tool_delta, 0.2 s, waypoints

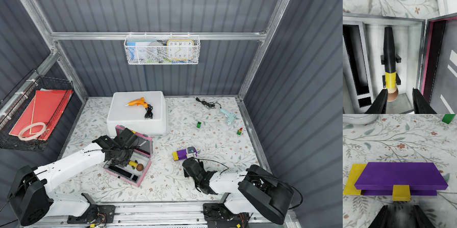R 91 849 368, -16 64 75, 98 0 21, 33. L -227 767 360, -1 95 31, 39 -29 88, 34. Camera 867, -1 77 64, 100 1 0

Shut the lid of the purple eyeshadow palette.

R514501470499502501501 L500500500500500500499
